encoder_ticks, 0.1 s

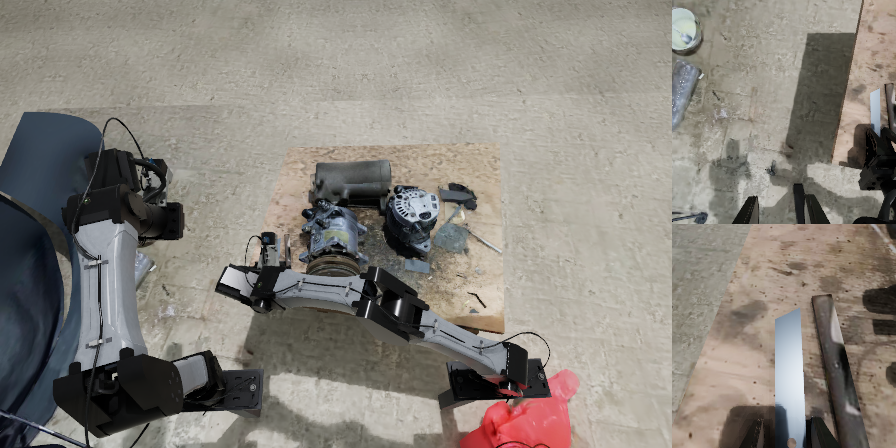R joints 72 155 130 -46 45 65, 293 192 13, 74 -1 -67, -2 -100 -1, 28. L joints 15 72 78 -70 7 14, 279 364 249, 45 0 -89, -1 -100 0, 26. Camera -122 48 901, 51 -2 -86, -4 -100 0
2862,3811,3528,1522,2559,2786,28,2218,2872,2933,1256,2126,2205,26

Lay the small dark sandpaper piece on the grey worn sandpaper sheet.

2858,3753,3504,1520,2557,2784,27,2218,2872,2933,1256,2126,2205,26
